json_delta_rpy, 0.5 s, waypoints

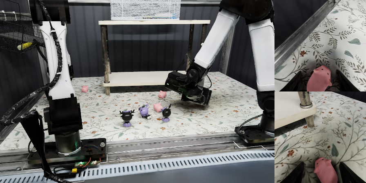R 295 -200 22, 68 -53 -50, -61 -79 0, 68. L 423 448 14, 61 43 -66, 57 -82 -1, 69. Camera -445 175 364, 92 -12 -37, -13 -99 0

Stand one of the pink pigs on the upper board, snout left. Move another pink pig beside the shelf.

{"right": {"position": {"x": -1.4, "y": -4.4, "z": -5.5}, "rotation": {"roll": 0.2, "pitch": 0.2, "yaw": 0.0}, "grip": 0.51}, "left": {"position": {"x": 2.6, "y": 0.8, "z": 0.6}, "rotation": {"roll": 0.3, "pitch": -1.5, "yaw": 0.1}, "grip": 0.51}}
